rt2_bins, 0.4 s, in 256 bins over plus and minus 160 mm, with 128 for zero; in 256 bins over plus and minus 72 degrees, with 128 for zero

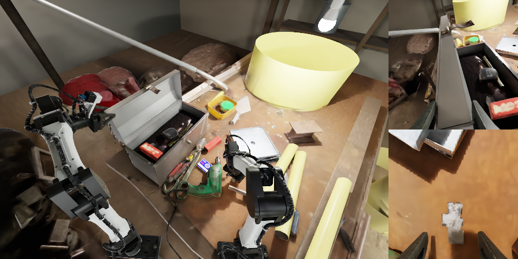R 339 -226 37, 22 -24 -94, -71 -70 1, 59. L 397 352 386, 78 -54 -30, -61 -77 -19, 43. Camera -96 -25 846, 68 3 -74, 6 -100 1

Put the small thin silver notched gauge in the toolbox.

0 131 126 118 128 128 128 97 128 128 128 128 128 128 201
